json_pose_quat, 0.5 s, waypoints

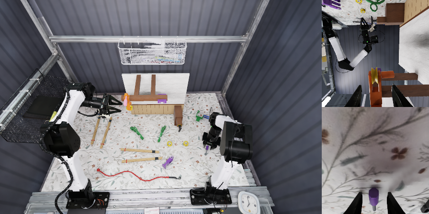R 265 -352 14, -17 7 -98, -39 -92 1, 34. L 375 151 288, 0 -95 -31, 100 -1 3, 40. Camera -131 -53 891, 64 -2 -77, -2 -100 0
{"right": {"position": [0.265, -0.352, 0.014], "rotation": [0.016, -0.975, 0.200, 0.090], "gripper": 0.034}, "left": {"position": [0.375, 0.151, 0.288], "rotation": [0.421, 0.581, 0.562, -0.411], "gripper": 0.040}}

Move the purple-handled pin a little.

{"right": {"position": [0.266, -0.351, 0.017], "rotation": [0.017, -0.976, 0.200, 0.085], "gripper": 0.000}, "left": {"position": [0.374, 0.150, 0.288], "rotation": [0.421, 0.583, 0.561, -0.410], "gripper": 0.041}}
